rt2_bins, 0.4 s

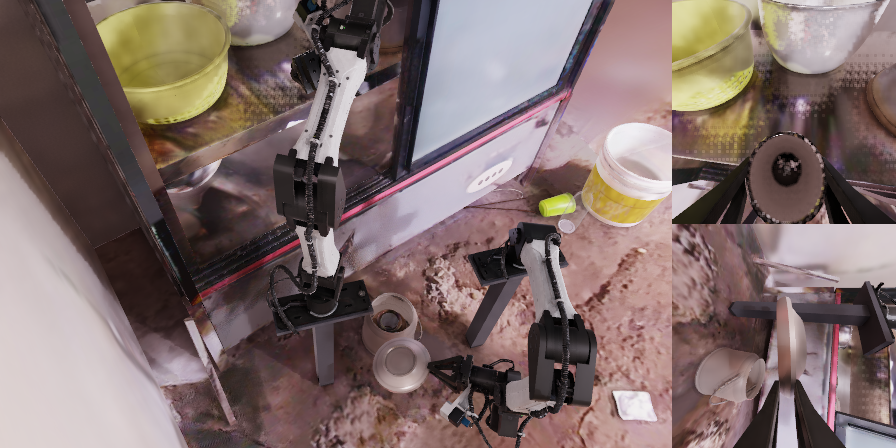R -135 -2 280, 55 80 -24, 14 20 97, 15. L 323 168 821, 73 35 -58, 43 -90 -1, 65. Camera -484 321 1423, 57 -15 -81, -25 -97 0

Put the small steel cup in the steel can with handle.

0 128 128 128 128 128 128 226 128 128 128 128 128 128 94
